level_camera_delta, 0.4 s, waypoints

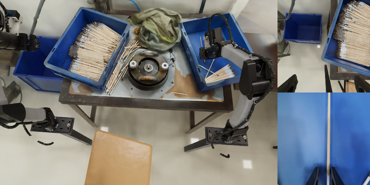R 389 970 604, -3 92 40, 100 0 5, 22. L -462 692 481, 4 87 50, 100 -2 -5, 93. Camera 992, 1 93 36, 100 -1 0

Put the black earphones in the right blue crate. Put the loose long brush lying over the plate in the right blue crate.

R496476501501500500501 L519507498501501500500
